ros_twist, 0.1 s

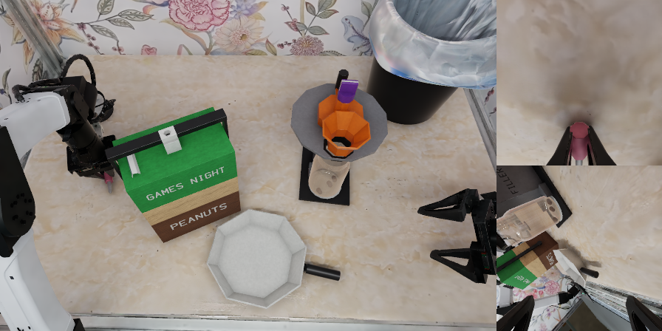R 217 -302 121, 28 73 -62, -61 -37 -70, 92. L 388 348 16, -1 1 -100, 32 -95 -1, 16. Camera 3 -1 710, 51 3 -86, 3 -100 -2

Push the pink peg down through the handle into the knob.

right_twist: {linear: {x: 0.000, y: 0.000, z: 0.000}, angular: {x: 0.00, y: 0.00, z: 0.00}}
right_gripper: {position: 0.093}
left_twist: {linear: {x: 0.000, y: 0.000, z: 0.038}, angular: {x: 0.00, y: 0.00, z: 0.00}}
left_gripper: {position: 0.009}
